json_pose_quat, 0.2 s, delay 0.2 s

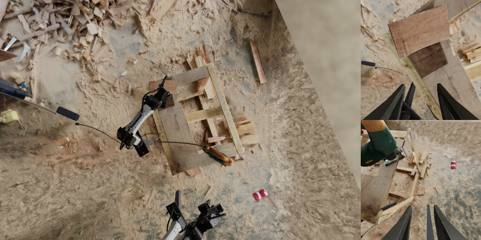R 262 -277 903, 59 11 -80, 5 -99 -10, 40. L 291 474 882, 13 25 -96, 76 -65 -6, 59. Camera 280 156 2164, 6 10 -99, 88 -48 0
{"right": {"position": [0.262, -0.277, 0.903], "rotation": [0.057, -0.949, -0.009, -0.310], "gripper": 0.040}, "left": {"position": [0.291, 0.474, 0.882], "rotation": [0.085, -0.901, -0.409, -0.113], "gripper": 0.059}}

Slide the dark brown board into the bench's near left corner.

{"right": {"rotation": [0.057, -0.949, -0.010, -0.310]}, "left": {"position": [0.298, 0.469, 0.908], "rotation": [0.065, -0.910, -0.381, -0.154], "gripper": 0.060}}
